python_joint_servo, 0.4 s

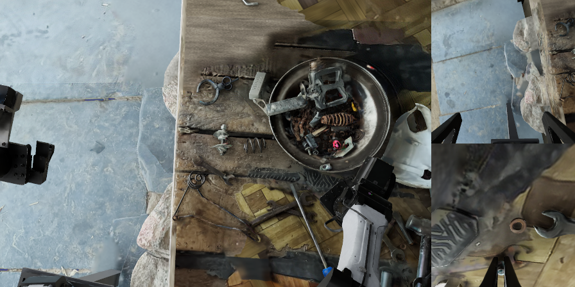R joints -19 106 62 -42 2 20, 311 -343 13, 7 -5 -100, -64 -77 0, 9. L joints 13 77 97 -83 6 12, 279 277 307, 46 1 -89, -1 -100 -2, 94. Camera 186 -79 1068, 20 4 -98, 19 -98 0
right.servo_j([-0.332, 1.843, 1.084, -0.731, 0.028, 0.354])
right.gripper.move(0.009)
left.servo_j([0.228, 1.346, 1.691, -1.447, 0.098, 0.215])
left.gripper.move(0.094)

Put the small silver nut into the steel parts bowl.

right.servo_j([-0.327, 1.792, 1.148, -0.869, 0.036, 0.359])
right.gripper.move(0.000)
left.gripper.move(0.095)
